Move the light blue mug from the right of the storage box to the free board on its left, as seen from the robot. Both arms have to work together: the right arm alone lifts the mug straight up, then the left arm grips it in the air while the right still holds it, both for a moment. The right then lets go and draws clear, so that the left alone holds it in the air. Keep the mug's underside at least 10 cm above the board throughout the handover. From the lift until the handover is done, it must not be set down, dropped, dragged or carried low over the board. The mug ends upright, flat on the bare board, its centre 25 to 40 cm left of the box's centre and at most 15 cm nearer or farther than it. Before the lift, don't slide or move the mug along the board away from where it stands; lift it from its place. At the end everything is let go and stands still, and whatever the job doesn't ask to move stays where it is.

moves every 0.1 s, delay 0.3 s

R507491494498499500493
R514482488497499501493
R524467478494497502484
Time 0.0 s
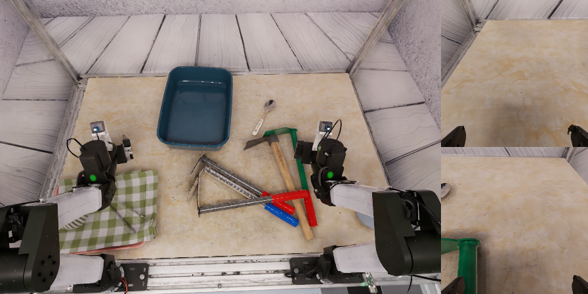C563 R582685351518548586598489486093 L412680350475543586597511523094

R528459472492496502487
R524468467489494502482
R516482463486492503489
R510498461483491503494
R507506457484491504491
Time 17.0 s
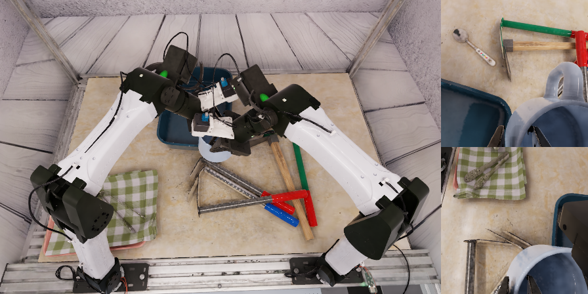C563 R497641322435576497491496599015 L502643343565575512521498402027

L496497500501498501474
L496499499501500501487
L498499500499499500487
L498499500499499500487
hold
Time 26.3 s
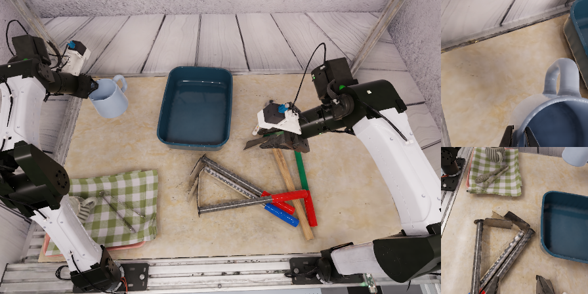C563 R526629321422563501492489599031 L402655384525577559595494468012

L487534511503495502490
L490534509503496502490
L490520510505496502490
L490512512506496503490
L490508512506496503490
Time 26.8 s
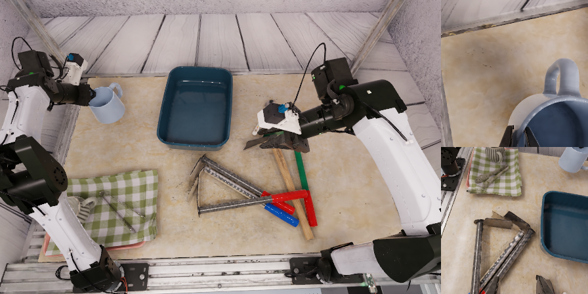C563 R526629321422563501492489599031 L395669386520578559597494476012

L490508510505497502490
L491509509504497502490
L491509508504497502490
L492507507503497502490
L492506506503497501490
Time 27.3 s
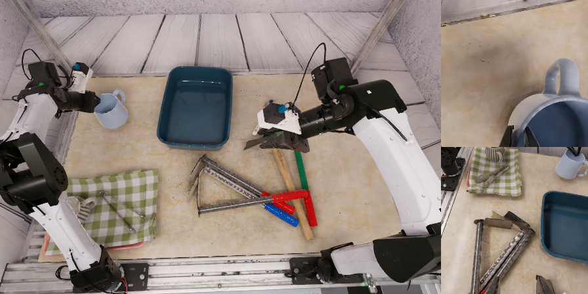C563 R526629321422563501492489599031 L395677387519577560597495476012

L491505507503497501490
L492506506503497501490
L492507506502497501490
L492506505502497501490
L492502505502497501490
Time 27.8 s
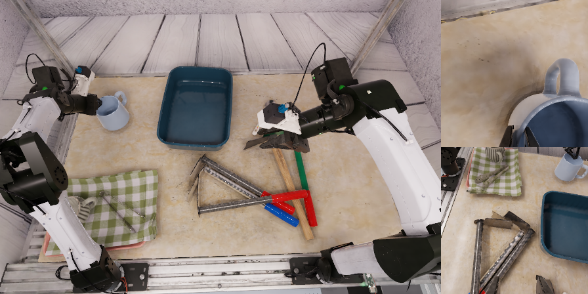C563 R526629321422563501492489599031 L395680387519577561597495476012

L493502505502497501490
L493502504501497501490
L493502504501497501490
L493502503501497501490
L493502503501497501490
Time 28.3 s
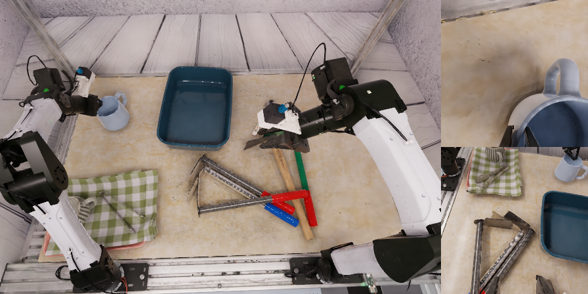C563 R527629321422563501492489599031 L395681388519576562597496476012

L494502502
L496502501
L498502500
L499502499
L500502499
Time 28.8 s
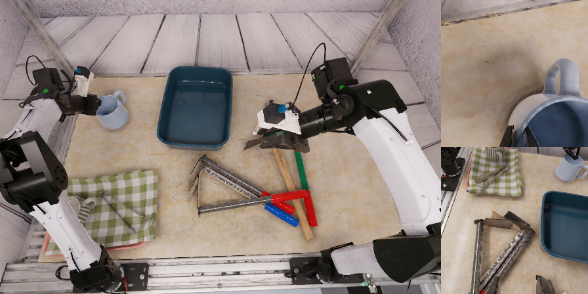C563 R527629321422563501492489599031 L393681389517575563597497478012

L500502499
L500502499
L500502499
L500502499
L500502499
L500502499
L500502499
L500505499
L500507499
L500507499
L500507498
L501507497
L501507497
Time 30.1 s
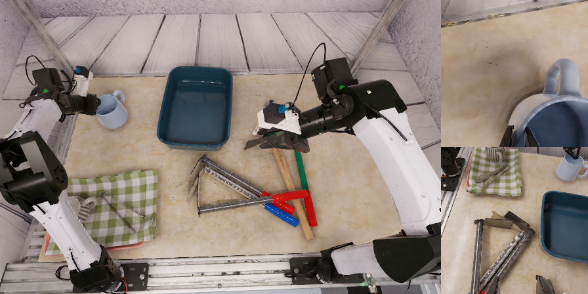C563 R527629321422563501492489599031 L393681389516575564598497478012

L501507497
L501507497
L501507497
L501507497
L501507497
L501507497
L501507497
L501507497
L501507497
L501507497498500500521
L501507497498500500521
L501507496497500499517
L501505496497500499500
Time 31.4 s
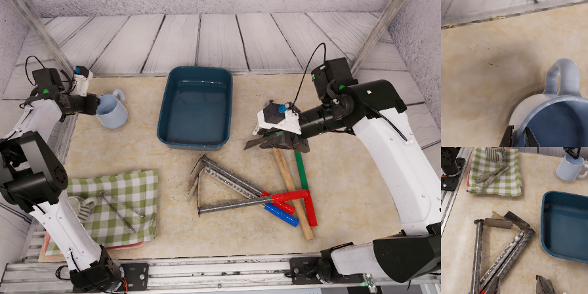C563 R527629321422563501492489599031 L393681390516574565598498479014

L501505496497500499500
L501505496497500499500
L501502497497500499500
L502498499497500499500
L502486498497500500500
L501474498
L496460483
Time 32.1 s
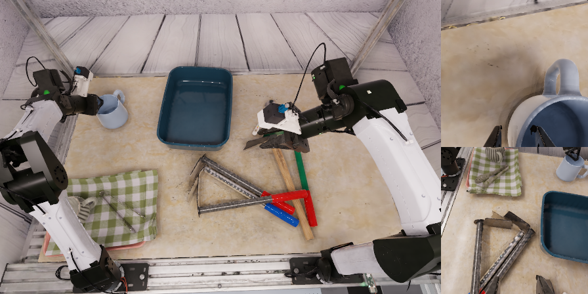C563 R527629321422563501492489599031 L393682390516574565598498478032

L492448470
L489445462504501501500
L488439462506501502500
L494450478507502501500
L502466491507503501500
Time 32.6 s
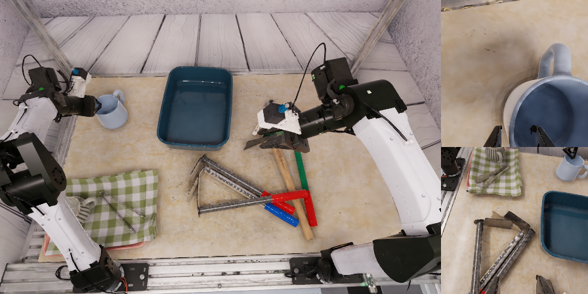C563 R527629321422563501492489599031 L392679383517579559598494480032

L507478498505504500500
L507481499505503500500
L506478502506503500500
L506477503507503500500
L505477503507502501500
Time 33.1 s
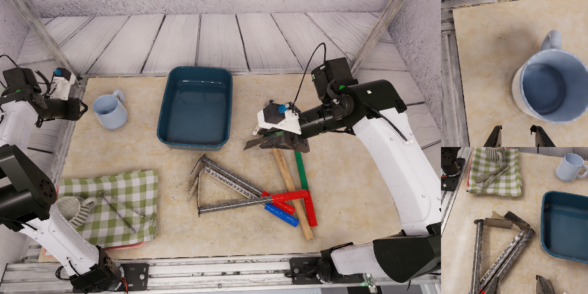C563 R527629321422563501492489599031 L387671375515579559598495482032

L504480503506502501500
L502486503504501501500
L501495504
L500501503
L499501503
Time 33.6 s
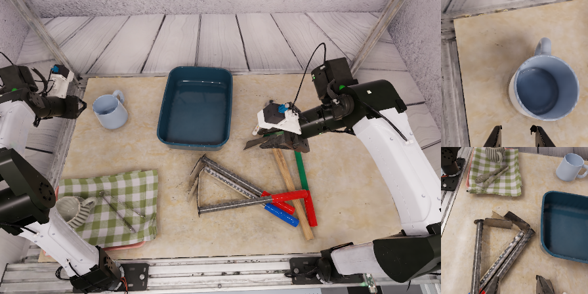C563 R527629321422563501492489599031 L389665375516576562598496480032

L499501502
L498501502
L498501502
L499501502
L499502501
L499503501
L499504500
L499503500
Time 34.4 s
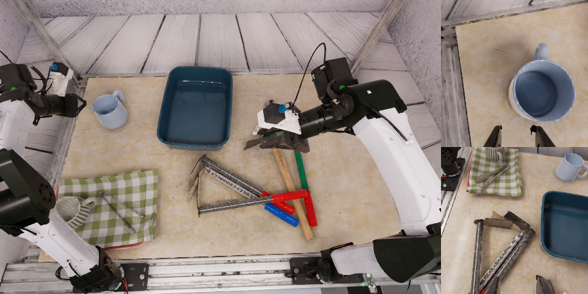C563 R527629321422563501492489599031 L389664375516575564598497479032

L499503500
L499503500
L499504500
L499504500
L499503500
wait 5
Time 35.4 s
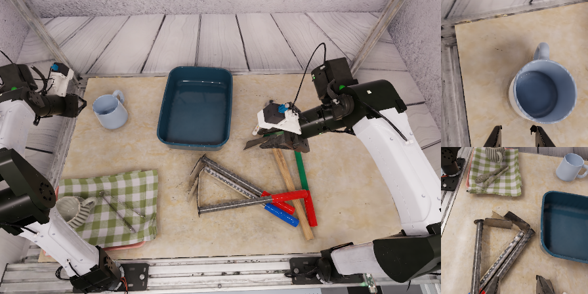C563 R527629321422563501492489599031 L389665375517576563598496479032

done
